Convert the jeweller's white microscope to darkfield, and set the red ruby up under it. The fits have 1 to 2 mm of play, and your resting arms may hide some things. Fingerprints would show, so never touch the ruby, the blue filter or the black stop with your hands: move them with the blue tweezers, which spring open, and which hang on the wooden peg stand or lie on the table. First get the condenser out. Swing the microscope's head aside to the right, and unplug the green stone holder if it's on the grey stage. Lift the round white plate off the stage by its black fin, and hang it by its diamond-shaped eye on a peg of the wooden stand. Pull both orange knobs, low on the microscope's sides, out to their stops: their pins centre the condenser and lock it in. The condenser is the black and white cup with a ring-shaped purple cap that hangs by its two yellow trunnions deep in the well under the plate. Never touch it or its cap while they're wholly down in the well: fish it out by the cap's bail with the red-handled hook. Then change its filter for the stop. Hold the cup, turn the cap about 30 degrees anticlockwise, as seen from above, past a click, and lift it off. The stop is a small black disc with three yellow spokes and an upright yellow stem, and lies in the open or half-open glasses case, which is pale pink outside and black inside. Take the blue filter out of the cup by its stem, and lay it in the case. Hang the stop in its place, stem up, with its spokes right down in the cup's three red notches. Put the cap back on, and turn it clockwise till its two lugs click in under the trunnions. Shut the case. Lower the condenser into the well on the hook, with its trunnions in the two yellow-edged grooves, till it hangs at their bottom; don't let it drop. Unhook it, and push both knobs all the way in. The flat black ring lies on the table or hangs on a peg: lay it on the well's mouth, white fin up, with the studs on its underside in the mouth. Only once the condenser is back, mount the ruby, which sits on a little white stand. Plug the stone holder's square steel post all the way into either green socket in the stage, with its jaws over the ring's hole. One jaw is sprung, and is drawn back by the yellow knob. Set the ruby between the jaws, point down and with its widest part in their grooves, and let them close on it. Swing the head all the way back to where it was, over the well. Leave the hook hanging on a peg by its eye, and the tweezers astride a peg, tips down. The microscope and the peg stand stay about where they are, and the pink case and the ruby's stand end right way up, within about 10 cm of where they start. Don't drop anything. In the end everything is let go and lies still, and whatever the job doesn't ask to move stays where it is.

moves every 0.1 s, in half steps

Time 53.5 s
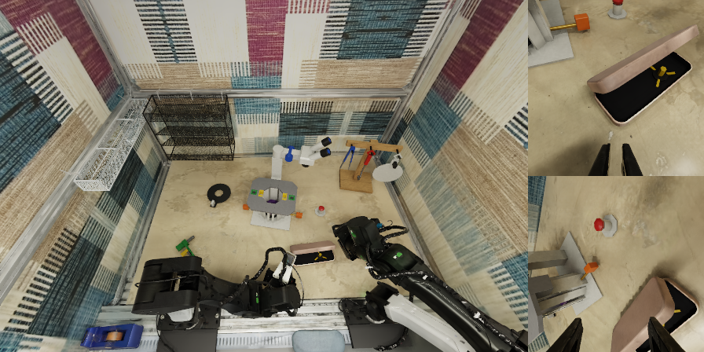C551 R564686336479574564546565440053 L523705313546555570585496447006

R495540462483506533494 L559508534509514505489
R492532466484504530500 L557504535508518503500
R493528472486504527500 L553500526508518503500
R495532471485504529494 L533500513505514502500
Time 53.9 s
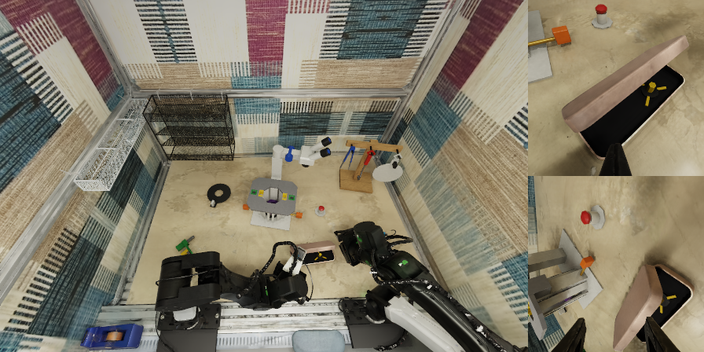C551 R565689333473574562534567434048 L532706318550553568581497442000

R493534468484506532494 L518498505504510503500
R493532468484506532500 L503502501503506505500
R490524474487500524500 L497504504503502505500
R490522476490500520495 L495506504
